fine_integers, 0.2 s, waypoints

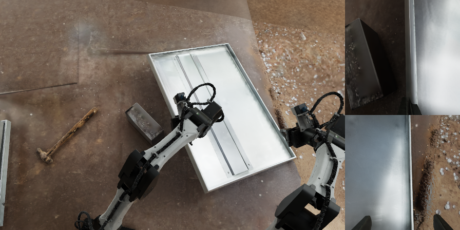R 503 -355 140, 53 37 -76, 56 -83 -1, 69. L 446 75 123, 39 51 -77, 54 -80 -25, 3. Camera 53 1 1081, 39 9 -91, 22 -98 0
50254,-35507,14026,-26417,-8115,-9638,6864,44638,7523,12310,-25351,-6621,-7397,301

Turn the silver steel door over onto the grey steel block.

50163,-35786,14039,-26458,-8156,-9625,6963,43341,11918,15846,-24274,-8524,-7859,0
